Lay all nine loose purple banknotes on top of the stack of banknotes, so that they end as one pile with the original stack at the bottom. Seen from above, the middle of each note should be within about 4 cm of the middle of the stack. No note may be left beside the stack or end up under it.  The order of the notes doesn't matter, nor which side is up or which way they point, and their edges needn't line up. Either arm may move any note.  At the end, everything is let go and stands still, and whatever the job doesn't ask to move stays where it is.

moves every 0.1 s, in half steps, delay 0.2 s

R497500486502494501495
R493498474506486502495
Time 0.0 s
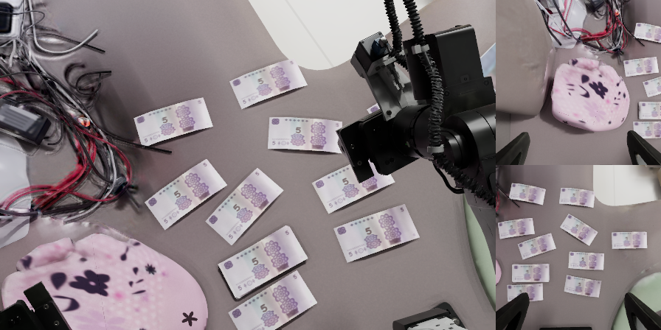C571 R542667317480589540589499546094 L434666259479588543587497548094

R479526455501468498492
R467544442499450497492
R445574427494428494492
R432592421491414492492
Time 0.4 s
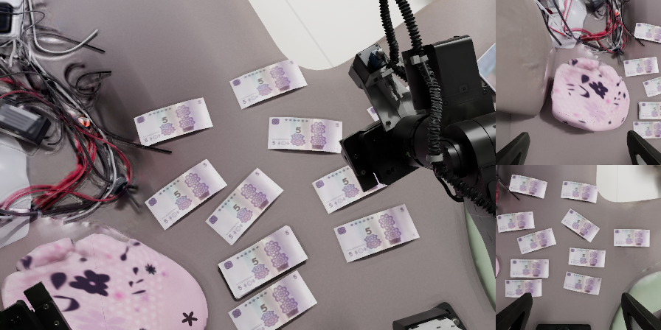C571 R542672312479591536584498554084 L434666259479588543587497548094

R426602417493404488492
R424602416496402488492
R426604417500402486492
R427608418500404486492
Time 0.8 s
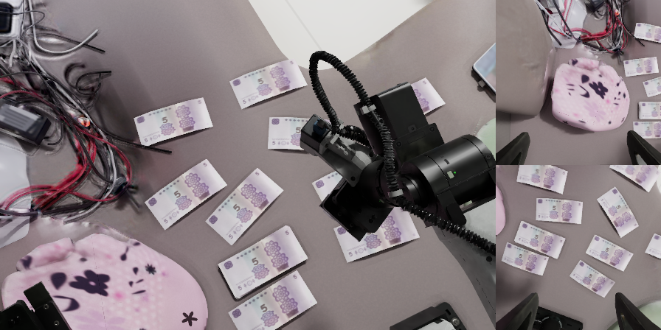C571 R532690298476596516552499585072 L434666259479588543587497548094

R431612420501406481492
R435618425504408479492
R437618429508412477492
R442618432513416477492
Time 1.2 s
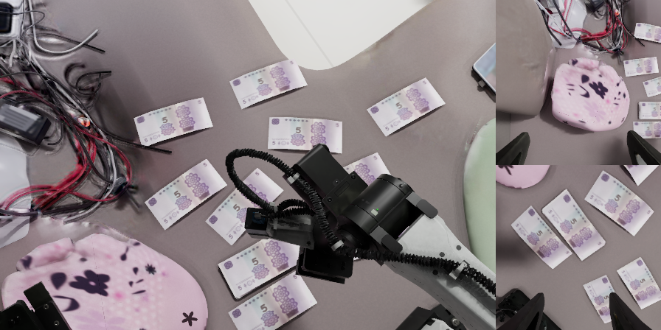C571 R521709282482598500503500600061 L434666259479588543587497548094

R448602444516428484492
R453592454517436489492
R467572473513456494493
R476560486512470496495
